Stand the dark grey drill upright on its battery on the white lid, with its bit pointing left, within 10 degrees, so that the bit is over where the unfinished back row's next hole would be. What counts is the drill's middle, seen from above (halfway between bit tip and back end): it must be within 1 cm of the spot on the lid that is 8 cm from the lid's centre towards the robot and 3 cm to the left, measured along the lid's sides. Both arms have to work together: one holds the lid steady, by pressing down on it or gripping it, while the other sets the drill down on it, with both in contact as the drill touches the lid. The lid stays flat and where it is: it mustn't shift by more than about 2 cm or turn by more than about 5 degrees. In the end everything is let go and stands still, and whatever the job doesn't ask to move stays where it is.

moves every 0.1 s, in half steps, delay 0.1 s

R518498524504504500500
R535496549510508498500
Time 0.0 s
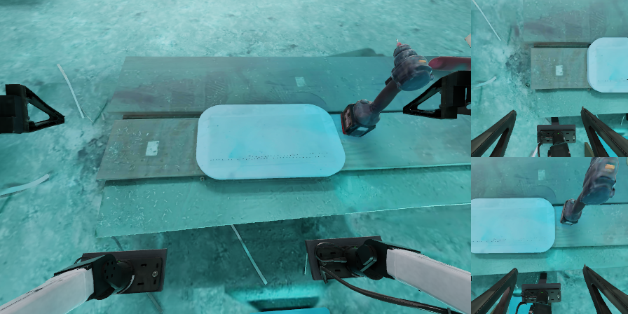C565 R594555303498589545600501503092 L415555294499589545600499504092

R539496560512508499500
R545494565513510500500
R548486568518510499500
R552484574521510498500
R532488550515506500500
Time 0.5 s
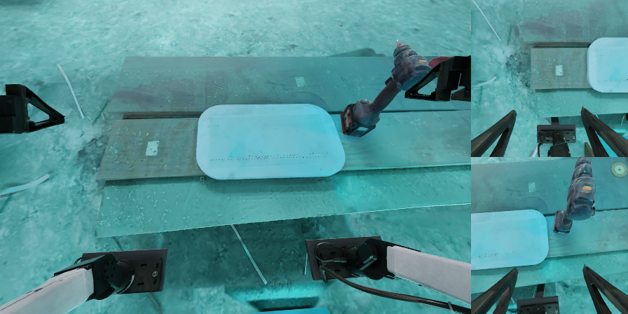C565 R602556315503586551600500495092 L415555294499589545600499504092

R532490550515506500500
R535488558517508501500
R541492563517508501500
R533496553512508503500
R528492544512508503500
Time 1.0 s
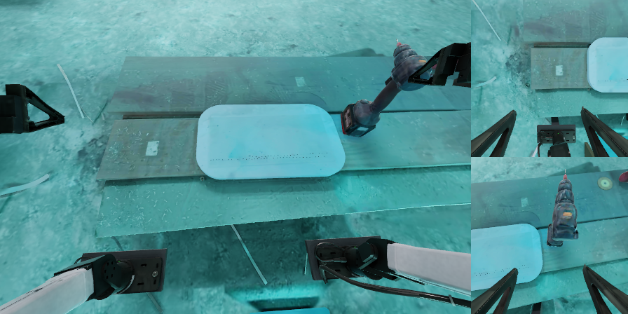C565 R610558326507582557600499490092 L415555294499589545600499504092

R524486540514506502500
R523486537513506501500
R519488531510506502500
R516488527510504502500
R515486525510504502500
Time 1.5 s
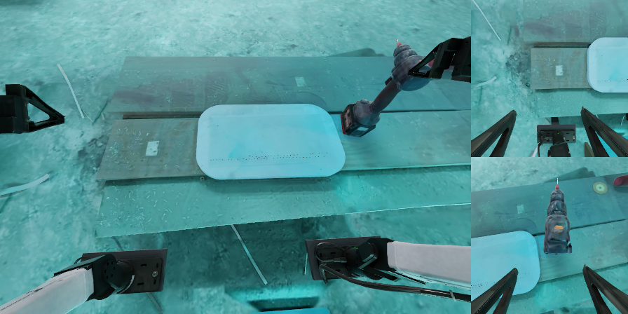C565 R614559332509579560599499487092 L415555294499589545600499504092

R513486524510504502500
R513488524510504502500
R515488525510504502500
R511488518508504502500
R507488514507502503500
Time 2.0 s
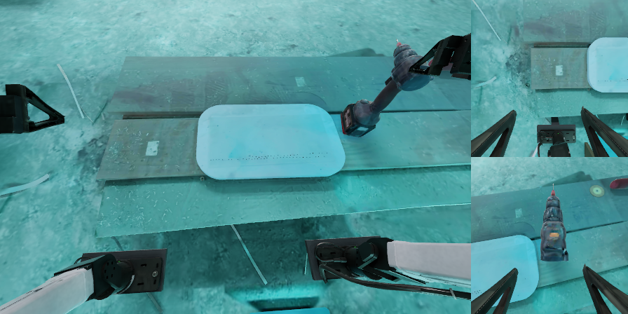C565 R616559335510578562599499485092 L415555294499589545600499504092

R505486513507502503500
R506486511507502503500
R504486511508502502500
R504484511506502501500
R502486510505502503500
R503488508
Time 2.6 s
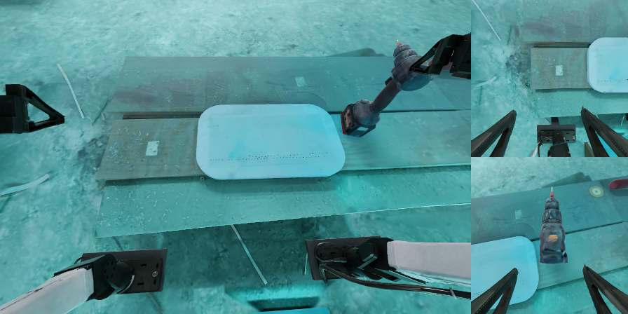C565 R617559335510577563599500485092 L415555294499589545600499504092

R503488508
R503488508
R503488508
R502488510
R503488508
R502492505
R502494505
R501496503
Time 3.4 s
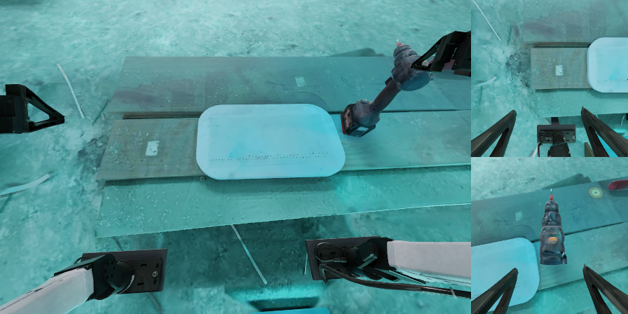C565 R617558336510577564599500484092 L415555294499589545600499504092

R501496503
R501496503
R501496503
R501496503
R501496503
R501496503
R501496503
R501496503
R501496503
R501496503
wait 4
R506522520
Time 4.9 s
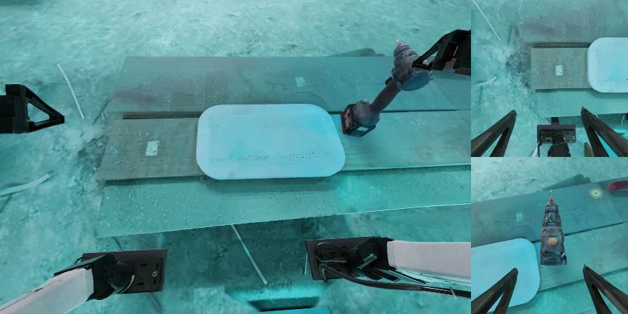C565 R617557336510576564599501484092 L415555294499589545600499504092

R513546539
R510554531
R506572525490500502500
R504566524492500503500
R503562523493500501500
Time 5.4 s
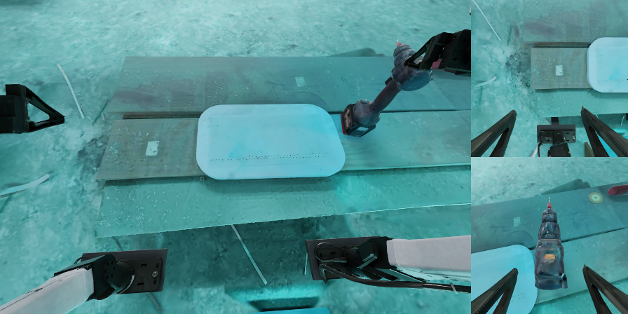C565 R620562344511573567599500484092 L415555294499589545600499504092

R501562518490500502500
R498554514490500502500
R498548510493500501500
R497542507493502501500
R497540503493502501500
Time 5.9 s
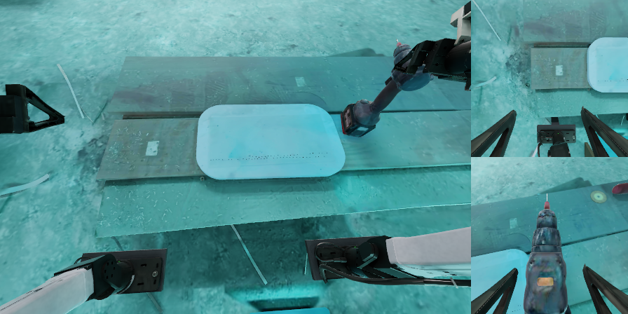C565 R622568349511574567599501483092 L415555294499589545600499504092

R497540505493502501500
R496540505491500500500
R496542505491500500500
R495536502491500500500
R494528499494500499500
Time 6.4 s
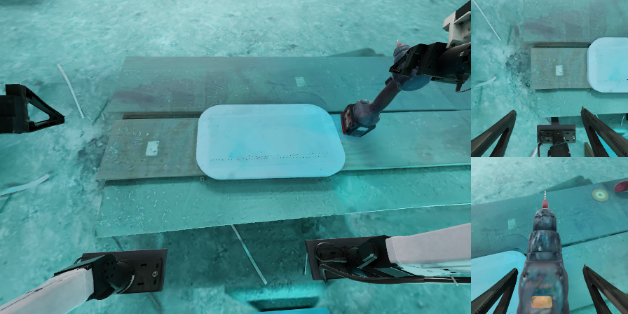C565 R623571351510574566598502483092 L415555294499589545600499504092

R494524495494500499500
R492522494494500499500
R492524494494500499500
R492524494494500499500
R493524492492500498500
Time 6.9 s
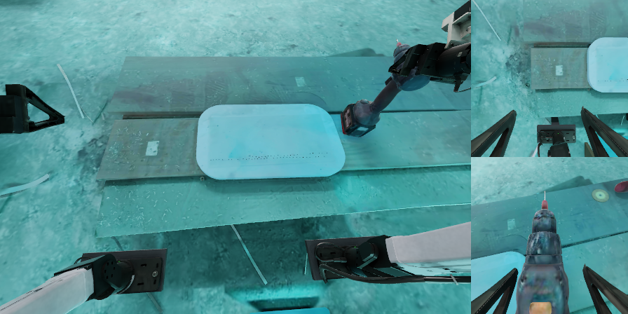C565 R623572352511574567598502483092 L415555294499589545600499504092

R493524492492500498500
R493524492494500499500
R491524491494500499500
R491524491492500498500
R491520491492500498500
R493520492494500499500
R492518494494500499500
R490520493494500499500
R493518492494500499500
R493518492494500499500
R493518492494500499500
R492518494494500499500
R493518492494500499500
R492518494494500499500
R492518494494500499500
R492518494494500499500
R490518493494500499500
R490518493494498499500
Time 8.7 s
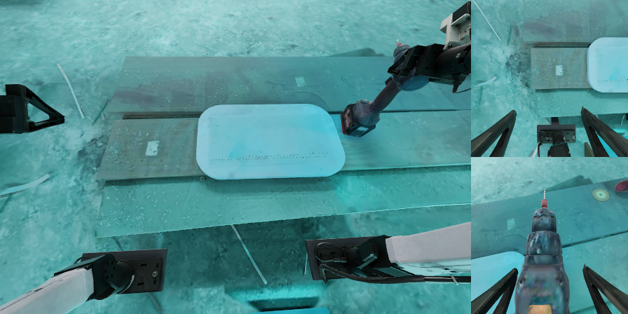C565 R623573352511574566598502482092 L415555294499589545600499504092

R492514494
R491512496
R491512496
R491512496496498500460
R491512496496498500460
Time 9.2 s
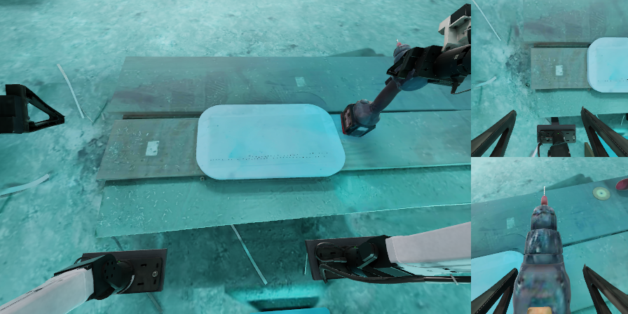C565 R623573351510575566598502482081 L415555294499589545600499504092

R491510496496498500460
R502512492495502497460
R502512492495502497460
R502510492495502497460
R502480496504502495490
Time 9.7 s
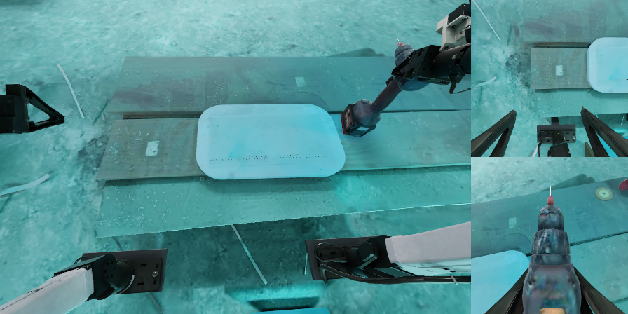C565 R621573352509575566599502484054 L415555294499589545600499504092

R502450501514500493490
R502450501512500492490
R500452500511500494490
R500452500511500494490
R500452500511500494490
R502452501511500494490
R502452501511500494490
R502452501511500494490
R500452500511500494490
R502452501511500494490
R500450500511500494490
R500444500510500493490
R500444500510500493490
R502444501511500494490
R502444505513500495490
R502444505513500495490
R502444505514500493490
R502444505514500493490
R502444505513500495490
R502444505513500495490
R502444505514500493490
R502444505514500493490
R502444505513500495490
R502444505513500495490
R502444505514500493490
R502444505514500493490
R502444505514500493490
R502444505513500495490
R502444505513500495490
R502446505513500495490
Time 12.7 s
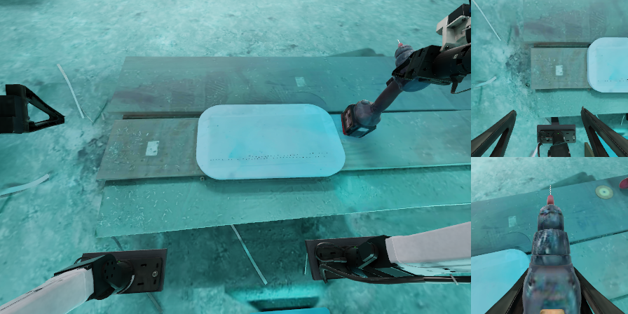C565 R621573351509576565599502484054 L415555294499589545600499504092

R501446507514500493490
R501446507514500493490
R501446507514500493490
R501446507513500495490
R501446507513500495490
R501446507514500493490
R501446507514500493490
R501446507514500493490
R500432509519500493490
R500420509521500492490
R500406509526500492490
R499394511528500491490
R499386511528500491490
R500380509528500491490
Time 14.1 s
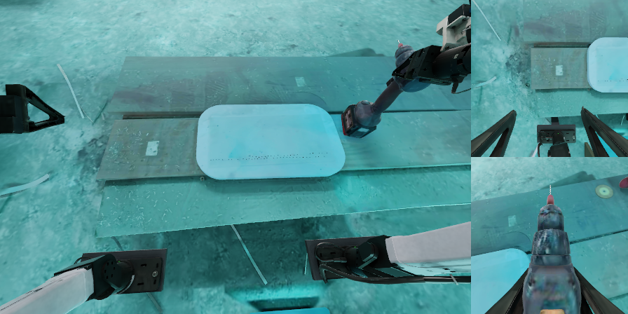C565 R621573350509576564599502483054 L415555294499589545600499504092

R499374511531498490490
R497370516533498491490
R497366516533498491490
R497366516533498491490
R496370518533498491490
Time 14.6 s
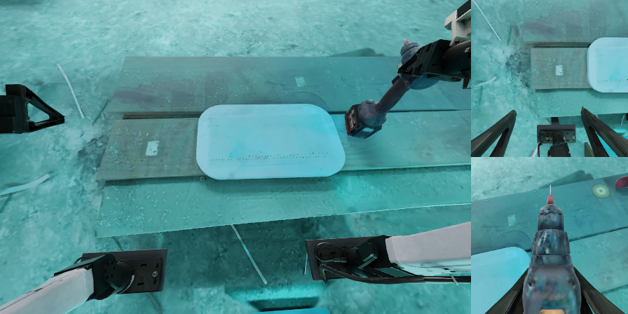C565 R622569349511577563598501482054 L415555294499589545600499504092

R496376518532496493490
R495382515529496494490
R495384515529496494490
R495390515529496494490
R494396517530496492490
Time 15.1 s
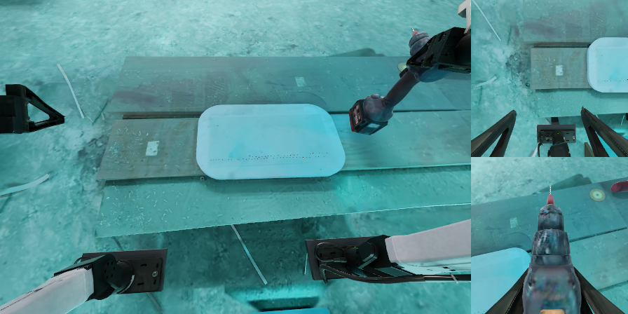C565 R622564349511577563598501482054 L415555294499589545600499504092

R495400515530496492490
R495404515529496494490
R495404515529496494490
R493404515529496494490
R494402513529496494490
R494402513530496492490
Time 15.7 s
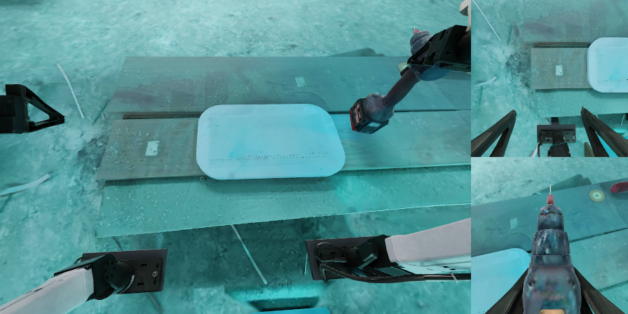C565 R622563349511577563598501482054 L415555294499589545600499504092

R494402513530496492490
R488392508530492492490 L507504503503504499460
R479384503530488492490 L515508507503508497460
R469378497533482491490 L522514510504512495460
R460374495535478490490 L530514512507518494460
R451370491535472490490 L541516512510522493460
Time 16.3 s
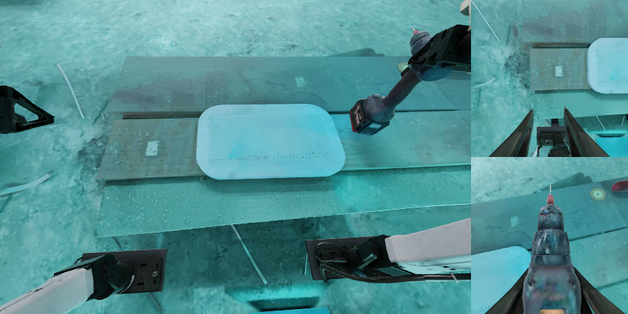C565 R621563348510577562599501484054 L416557296500589546600498503032

R441366484535468490490 L545516512511526494478
R446364484535472490490 L535508505509520495500
R455360488540478490490 L524502500504514495500
R466356493542484491490 L516498499503510497500
R471356491544486491490 L512496497503508499500
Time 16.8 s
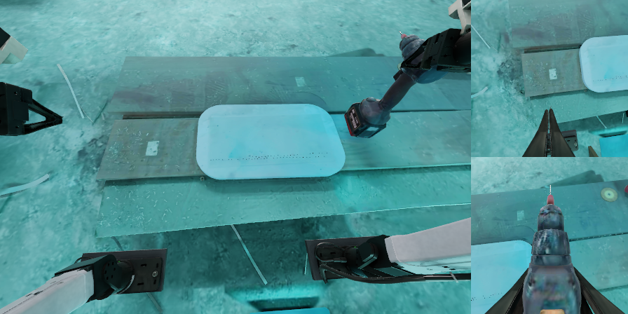C565 R617564347504579561600501493054 L420560298506587549600496494000

R475358493542488491490 L512498497503508499500
R475360493542488491490 L510498498503506499500
R461356484542480491490 L524506505506514496500
R459358483542480491490 L524506505506514496500
R461358484542482491490 L522504501503512497500
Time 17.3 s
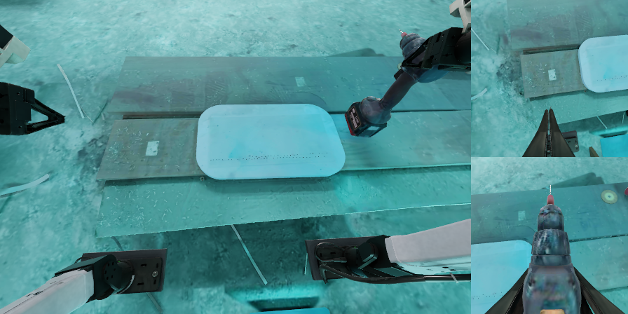C565 R616563347503579562600500495054 L421560299508587549600496492000

R448360478541476492490 L529508504508518497500
R435366470537468491490 L541514512511524494500
R437372473536470493490 L537514506509522495500
R428376469536464494490 L541516508508524493500
R421382466536458494490 L546518510511528494500
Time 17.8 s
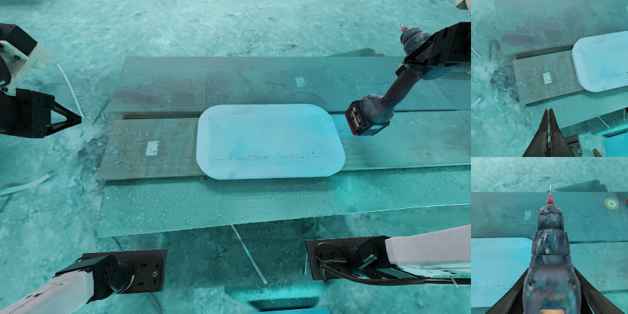C565 R612559345499577563600499503054 L425563301514585552598494483000

R413386460534452494490 L553524514512532492500
R403392453534448494490 L558526513513534491500
R395400451533444495490 L558526513513534491500
R388408451532440497490 L559526512511534490500
R387416450529438500490 L559526510511534490500
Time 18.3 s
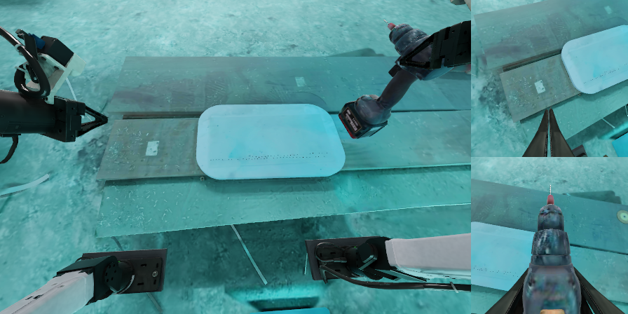C565 R602555339486577563597497524054 L433569306526580554594492467000

R383422448528434502490 L559528512513536491500
R382426446528432502490 L559532512513536491500
R380432449529432504490 L559534512510536492500
R380438449528432506490 L559538512509536491500
R380444449524432509490 L559542512509536491500
